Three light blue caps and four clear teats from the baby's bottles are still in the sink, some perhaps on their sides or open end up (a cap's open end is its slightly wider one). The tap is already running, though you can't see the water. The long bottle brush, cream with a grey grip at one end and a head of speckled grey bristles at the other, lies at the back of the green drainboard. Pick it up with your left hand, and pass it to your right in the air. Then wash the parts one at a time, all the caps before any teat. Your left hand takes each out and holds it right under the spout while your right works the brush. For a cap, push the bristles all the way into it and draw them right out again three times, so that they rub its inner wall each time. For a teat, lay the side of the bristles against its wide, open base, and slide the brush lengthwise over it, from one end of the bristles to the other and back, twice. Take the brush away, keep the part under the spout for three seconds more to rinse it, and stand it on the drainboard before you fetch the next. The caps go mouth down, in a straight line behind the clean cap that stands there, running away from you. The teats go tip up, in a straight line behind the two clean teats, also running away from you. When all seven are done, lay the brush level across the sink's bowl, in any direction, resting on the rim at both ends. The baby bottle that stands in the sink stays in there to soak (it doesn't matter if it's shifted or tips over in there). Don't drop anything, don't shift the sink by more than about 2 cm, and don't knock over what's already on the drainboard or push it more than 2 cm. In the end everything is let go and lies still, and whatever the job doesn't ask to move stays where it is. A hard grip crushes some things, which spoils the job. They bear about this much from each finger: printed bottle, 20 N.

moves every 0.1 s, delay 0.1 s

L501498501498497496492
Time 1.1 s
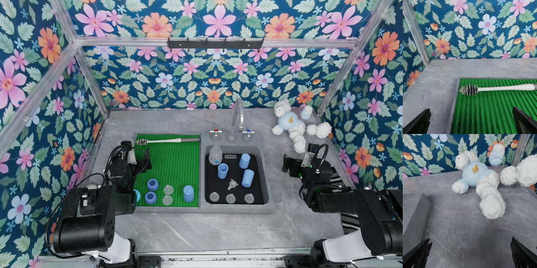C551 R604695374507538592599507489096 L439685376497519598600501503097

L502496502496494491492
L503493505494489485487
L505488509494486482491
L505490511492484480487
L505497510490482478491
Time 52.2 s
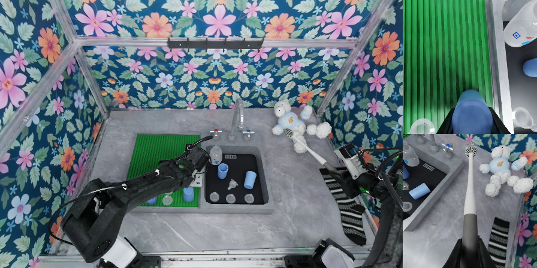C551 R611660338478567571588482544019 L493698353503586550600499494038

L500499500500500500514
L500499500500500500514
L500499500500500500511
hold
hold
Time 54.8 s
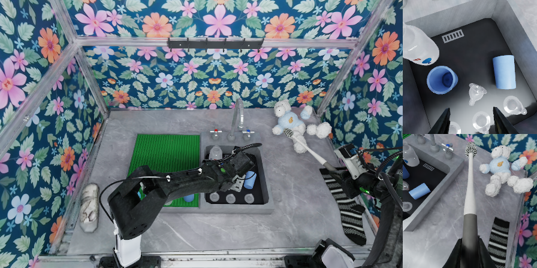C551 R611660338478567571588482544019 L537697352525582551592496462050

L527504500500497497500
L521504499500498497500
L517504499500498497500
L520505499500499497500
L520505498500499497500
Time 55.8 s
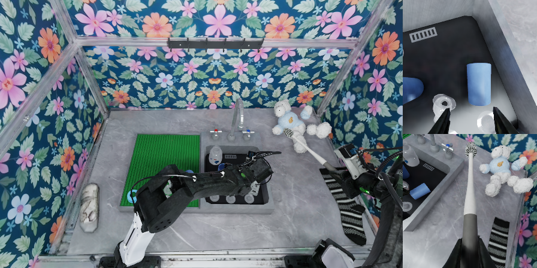C551 R611660338478567571588482544019 L549703350525583550593492465050

L513502499500500498500
L510500499
L508498500
L507497500
L507496501
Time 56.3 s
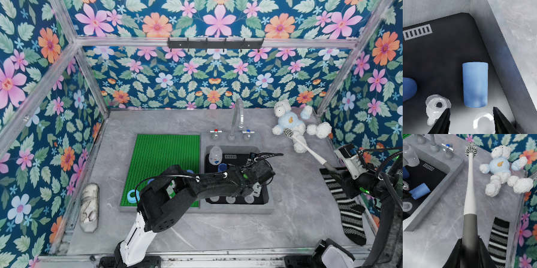C551 R611660338478567571588482544019 L550705350525583550594492466050

L507497501
L507497500
L504499500
L502500500
hold
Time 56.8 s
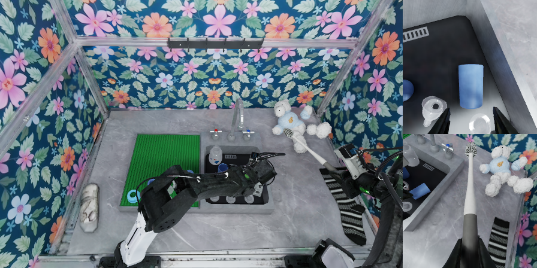C551 R611660338478567571588482544019 L552704350527582550593491465050

hold
L502508503
L503515505
L503519506
L502518506
L501514505
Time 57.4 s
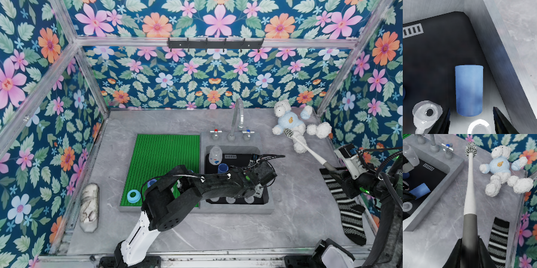C551 R611660338478567571588482544019 L554709351527582550593491465050

L501511504
L500510504
L499512503
L498512504
L497512504
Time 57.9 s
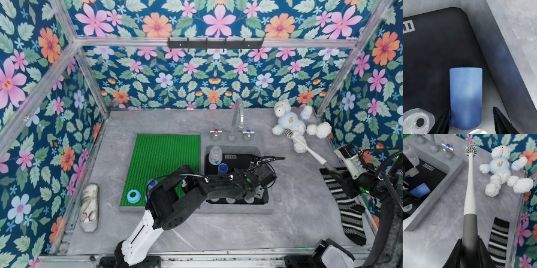C551 R611660338478567571588482544019 L555712351528582550593490465050

L496509503
L495507503
L495505502
L494505502
L494506502
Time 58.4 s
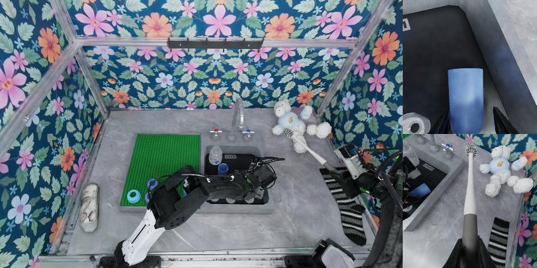C551 R611660338478567571588482544019 L556713352528581551593490465050

L494506502
L494506501
L494506500
L496505498
L499502498
hold
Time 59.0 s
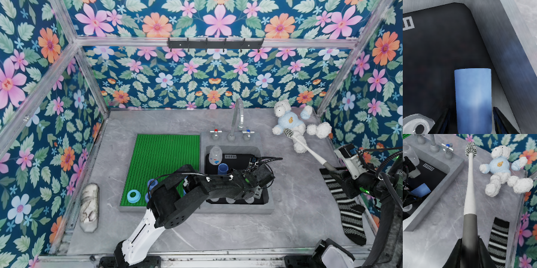C551 R611660338478567571588482544019 L554714353527582551593491465050

hold
hold
L501500499500501499492
L501500499500501499492
L500500500500500499484
L501498500500500499484
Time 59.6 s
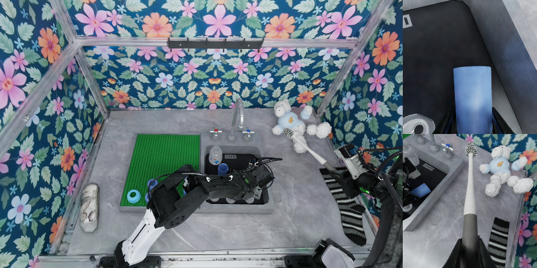C551 R611660338478567571588482544019 L554715352528582550593490464039

L500498501500500499484
L500498500500500500484
L500498501500500500492
L500498501500500500492
L498486500502502500492
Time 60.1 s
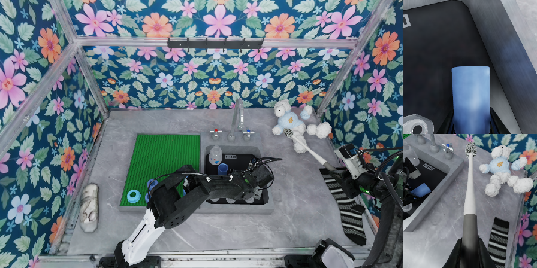C551 R611660338478567571588482544019 L555715352528582550593490464038

L497474500505504500490
L496463501510509499490
L495452503515514498490
L497447509519517497490
L500446514522519496490
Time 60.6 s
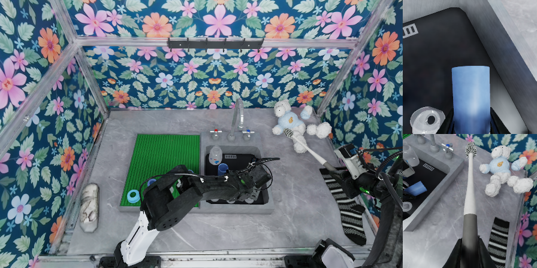C551 R611660338478567571588482544019 L551708351532579552588496453038

L501450518523519496490
L500454518523520496490
L501456518523521496490
L502456519523522495490
L503456519523523494490
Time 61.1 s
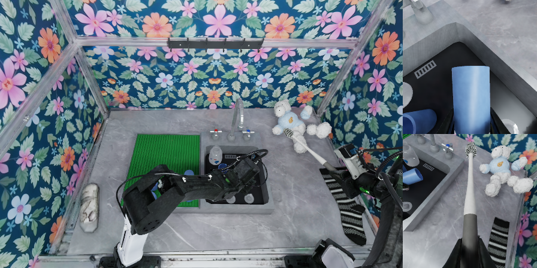C551 R611660338478567571588482544019 L547699357545567559575508434038

L504457519524523493490
L503459518524523493490
L504461517525524493490
R495496499501497496490 L503461516525524493490
R490493498501494492490 L503461515526525493490
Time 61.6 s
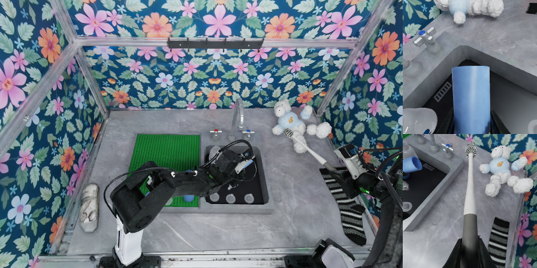C551 R610660338478567571587481545019 L542695366561553559555525420038

R484486496502490488490 L504461513526525493490
R480483494501487484490 L504462512526525493490
R479482492500487482490 L504465510526525493490
R479484490499487481490 L503470509525526494490
R480486489499488481490 L502477508524526495490
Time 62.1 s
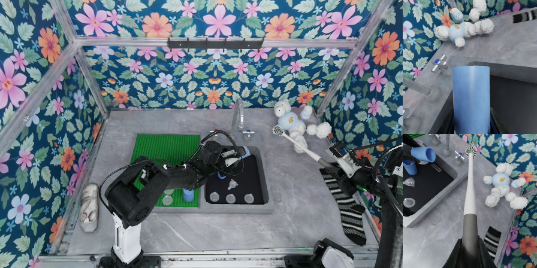C551 R601651337476566571573464558019 L539687372576537553538542417038

R482487488498489480490 L502483506523526497490
R484488489498490480490 L502483505523526497490
R488490490499492481490 L504479504523524496490
R497495492499496484490 L507475502520520495490
R500499495498497485490 L507474502519519495490
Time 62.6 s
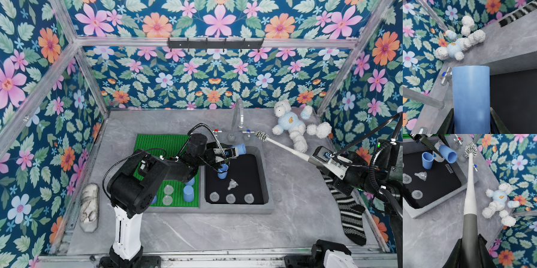C551 R590643333476568569550448569019 L536686377588526539517560422038

R501499496499497485490 L506475502518519496490
R498498497499496486490 L504478504517517496490
R502500499499498488490 L503483502513513497490
R505502502499499489490 L504485500511512497490
R505504503499499489490 L504485499510512497490
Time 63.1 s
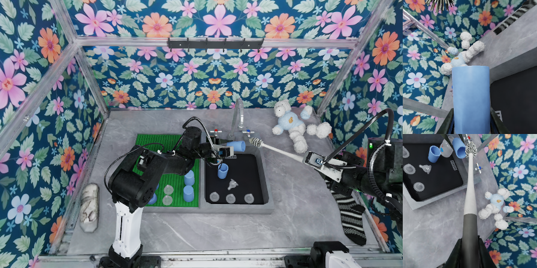C551 R588641332479570568539442572019 L536683378593520530507569428038

R502504504500497489490 L503484502511512497490
R501503504500496489490 L501484504511512498490
R502502504501497489490 L501486503510511498490
R504501504500499492490 L502490500506509499490
R505501504500501494490 L503495497503507499490
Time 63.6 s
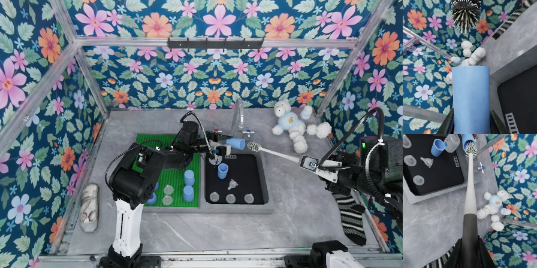C551 R586642332480572567528439574019 L535678381596515522502577437038

R506501504500502495490 L504497497501505499490
R505501503500502496490 L504497498500504499490
R504501503500502496490 L503496499
R503501502500501497490 L503497500
R502501502 L502498500
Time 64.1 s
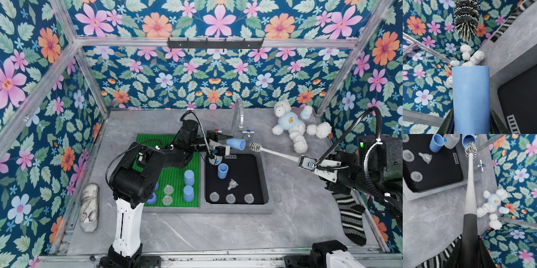C551 R587642333484572567526438574019 L536678380597515518500578437038

R502500501
hold
hold
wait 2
R494504508499498500490
R488509516499495500490
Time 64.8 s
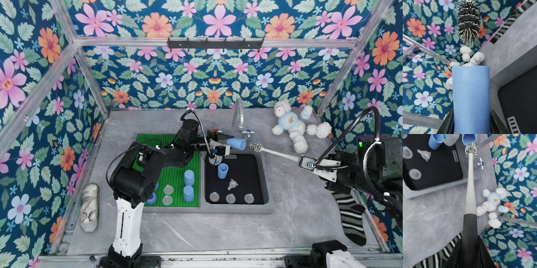C551 R587642333484573567525438574019 L536678380597515518500578437038

R481516524499493500490
R477522529500492500490
R475525528501492500490
R476524528502493501490
R479519524502494501490
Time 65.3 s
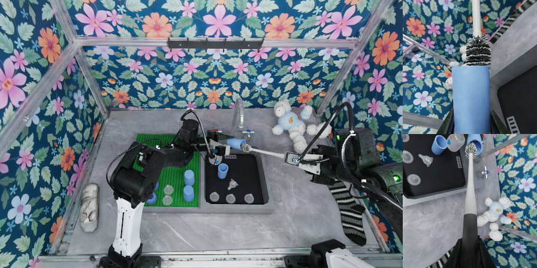C551 R580649343479574564518438577019 L536679380597515517499577436038

R482517521500495501490 L500497500
R488506518500498501490 L500497500
R493497517 L500497500
R500489510500501501490 L500497500
R506482504501503501490 L500497500
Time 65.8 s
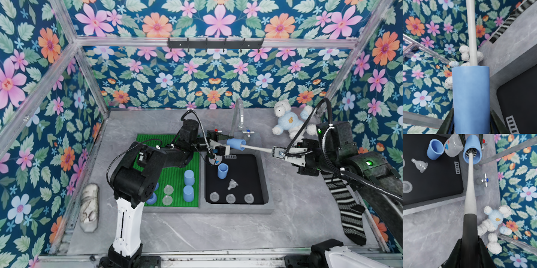C551 R576651351477574563516439578019 L536679380597515518500577436038

R512481490501504501490 L500497499
R517483480500505501490 L500497499
R521484470500506501490
R522483463501506501490
R521486462501506501490
